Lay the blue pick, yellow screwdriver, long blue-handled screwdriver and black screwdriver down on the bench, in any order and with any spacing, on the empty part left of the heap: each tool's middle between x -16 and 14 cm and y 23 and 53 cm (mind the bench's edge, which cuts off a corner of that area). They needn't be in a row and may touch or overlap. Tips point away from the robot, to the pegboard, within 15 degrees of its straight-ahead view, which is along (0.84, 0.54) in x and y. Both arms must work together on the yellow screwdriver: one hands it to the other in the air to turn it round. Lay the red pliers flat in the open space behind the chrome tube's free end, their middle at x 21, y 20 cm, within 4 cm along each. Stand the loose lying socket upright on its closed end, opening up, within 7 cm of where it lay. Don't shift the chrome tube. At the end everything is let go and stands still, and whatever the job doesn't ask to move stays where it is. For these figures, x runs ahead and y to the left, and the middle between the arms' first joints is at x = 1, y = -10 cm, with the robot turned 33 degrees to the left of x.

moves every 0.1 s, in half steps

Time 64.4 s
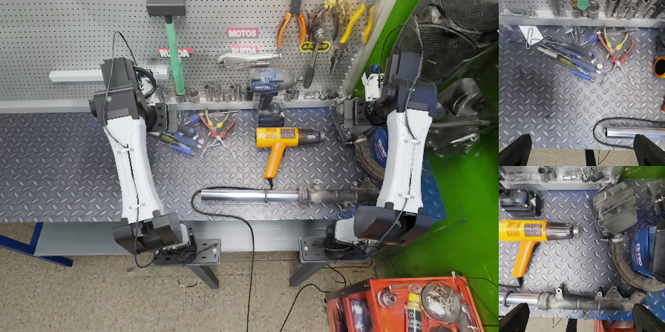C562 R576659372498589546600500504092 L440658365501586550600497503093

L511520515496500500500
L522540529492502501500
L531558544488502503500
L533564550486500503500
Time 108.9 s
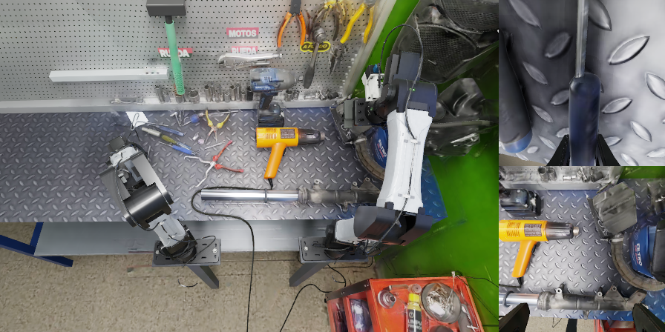C562 R576659372498589546600500504092 L408734346483599500598517503023

L502506506
L502502504
hold
hold
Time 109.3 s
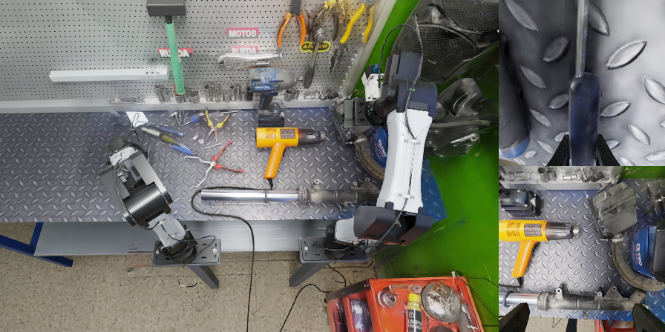C562 R576659372498589546600500504092 L408734347484599501599516503023

hold
hold
hold
L500502498498500500528
L500500498498500500528
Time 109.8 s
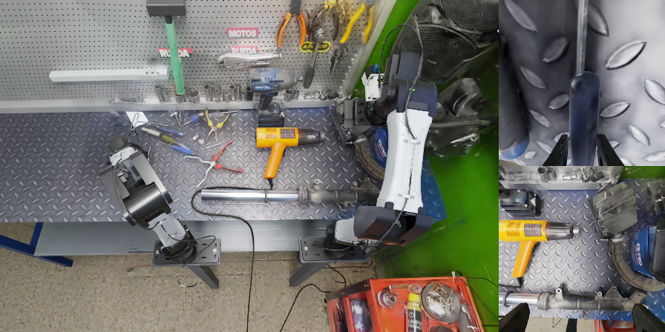C562 R576659372498589546600500504092 L408734347484599501599516503028

L500500500498500500522
hold
hold
hold
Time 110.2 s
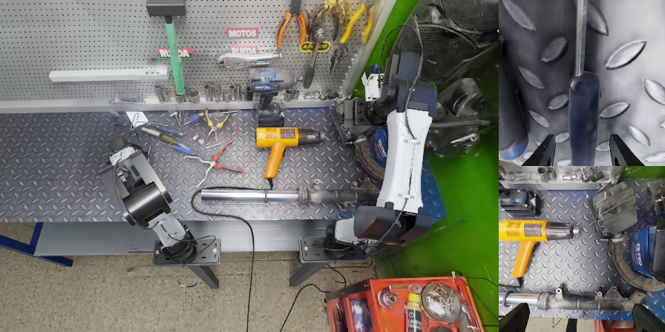C562 R576659372498589546600500504092 L408735347484599501599516503050

L496476506506498506500
L495452510515500513500
L494424524523496520500
L494406534530494524500
L503432548521480513500
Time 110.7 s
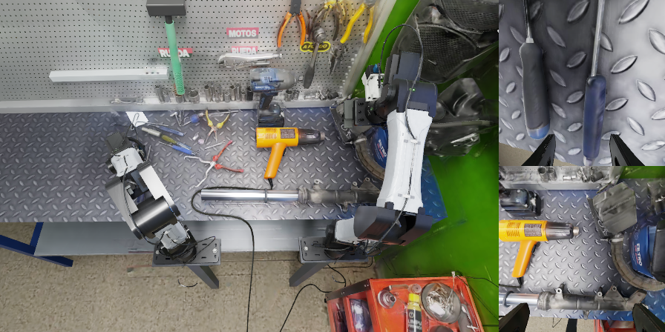C562 R576659372498589546600500504092 L407726350477597511597523506050

L510454563514466499500
L511470579512454493500
L512482585511448489500
L514488585511444489500
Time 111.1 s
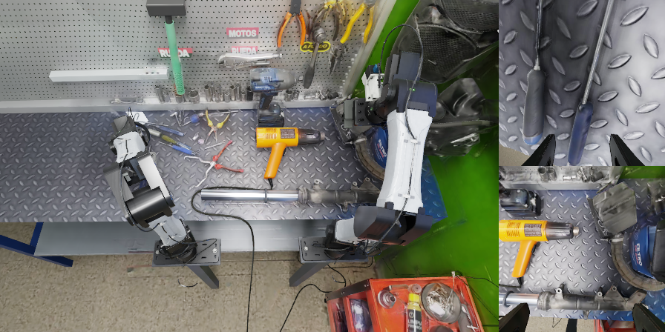C562 R576659372498589546600500504092 L410723362479597509596518523050

L516486587511442487500
L518486589513442487475
L520488591513442487475
L522488589513444485488
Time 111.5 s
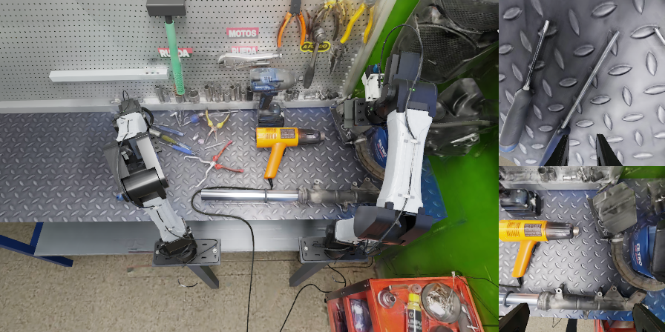C562 R576659372498589546600500504092 L412722375483598506587513547026

L526490590513444483500
L526490590513444483500
L528490590513444483500
L528492590511444483500
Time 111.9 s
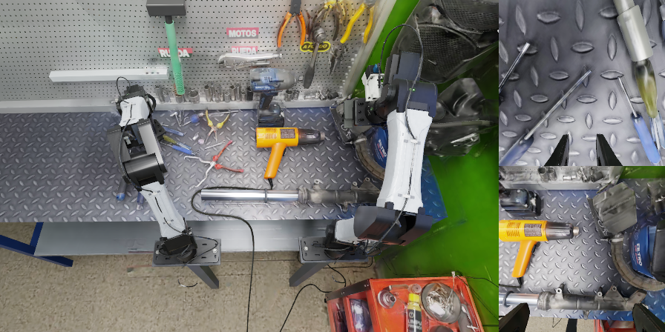C562 R576659372498589546600500504092 L415722388489599506573504568026

L528492586511448483500
L522492565509460487500
L522494555507464487500
L521494549505466488500
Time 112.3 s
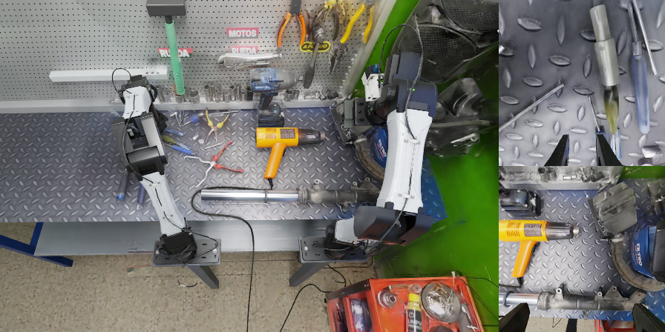C562 R576659372498589546600500504092 L416722397494600506559499580026

L519496551507468489500
L519498539505476492500
L516504527502484494500
L513508519500490494500
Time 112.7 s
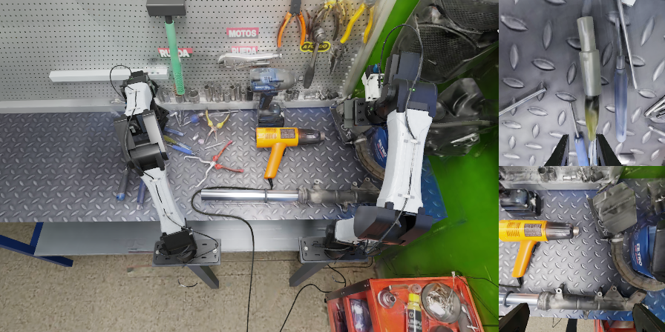C562 R576659372498589546600500504092 L417723403497600508548495587026

L513512515498492496500
L513512513498494496500
L513510515
L511510515498496498500
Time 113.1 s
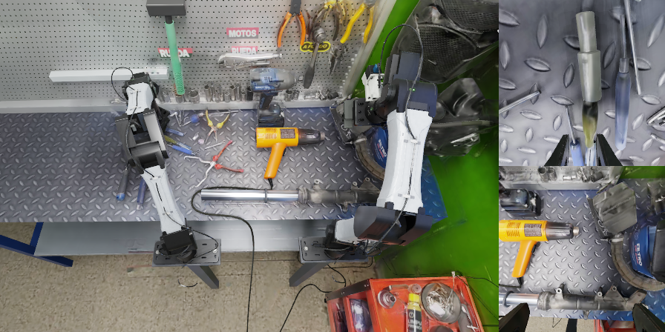C562 R576659372498589546600500504092 L418726404498600506546496589026

L511508515
L511502513
L511498509
L509494509
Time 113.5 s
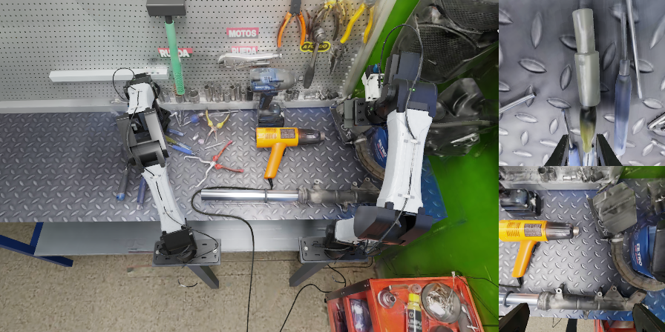C562 R576659372498589546600500504092 L418728404498600505545497589026

L509494509
L509494509
L509494509
L507494508
L504498504
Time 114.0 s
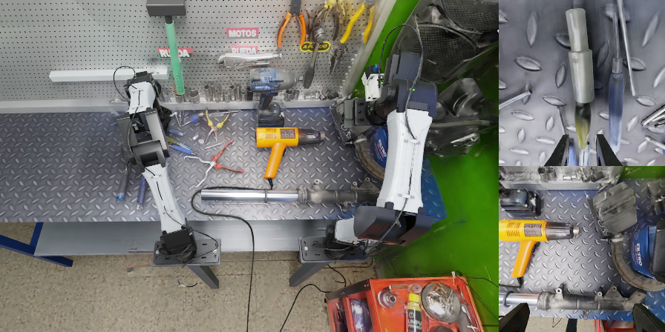C562 R576659372498589546600500504092 L419727406498600505545496589026

hold
hold
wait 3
L498508500
L498518500496500500500
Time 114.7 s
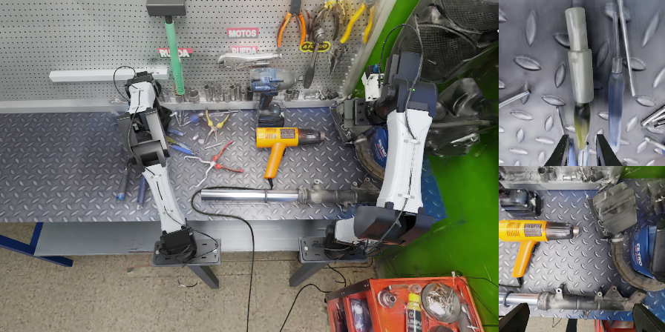C562 R576659372498589546600500504092 L419727406499600505545496589026

L500528496494500498500
L498530498
L498522498
L498518498498500500500
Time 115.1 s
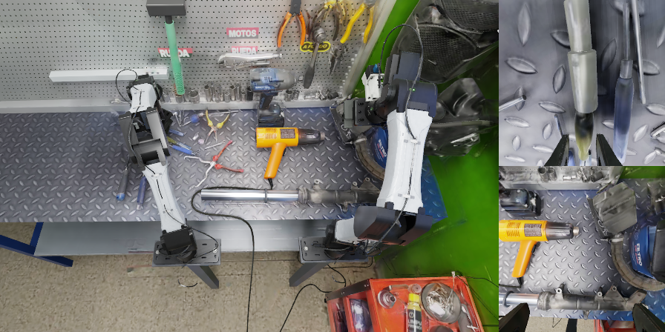C562 R576659372498589546600500504092 L419731405499600502545498589026

L498520498
L498522498498500500500
L498524498
L498526498498500500500
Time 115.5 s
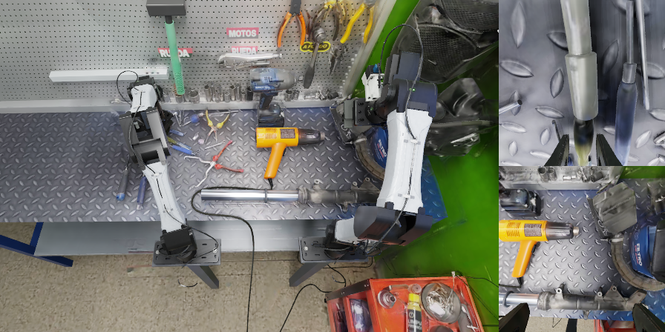C562 R576659372498589546600500504092 L419733406500600502545499589026

L498522498
L500516496
L498512496
L498508498
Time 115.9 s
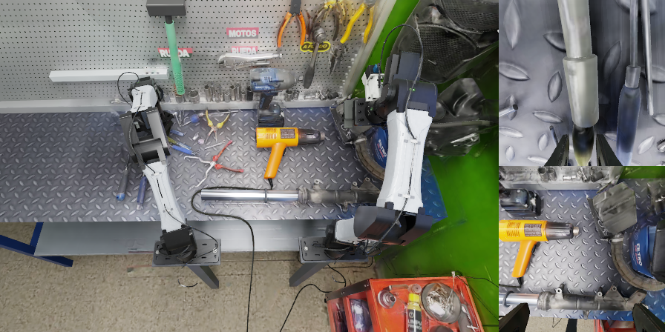C562 R576659372498589546600500504092 L419734406500600501545499589026

L498508498
L498508498
L500508496
L500508494
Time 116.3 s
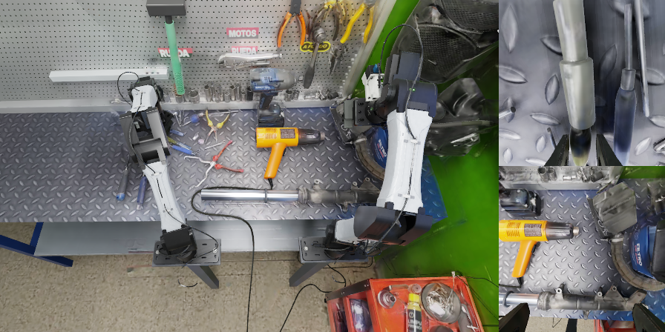C562 R576659372498589546600500504092 L419734406499600502545498589026

L501508492
L499506492
L500504494
hold
